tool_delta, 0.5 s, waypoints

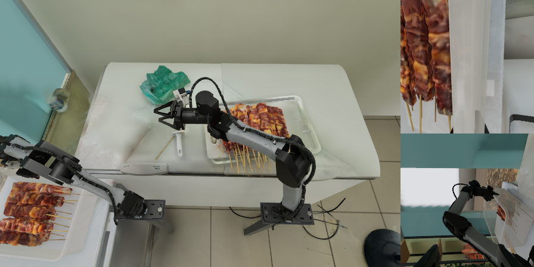R -156 659 429, -99 8 7, 8 100 4, 59. L -728 928 294, -25 94 -23, 8 26 96, 11. Camera 973, -1 88 47, 100 2 0

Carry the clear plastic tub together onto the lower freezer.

R500500500500500500500 L487497520501494499489
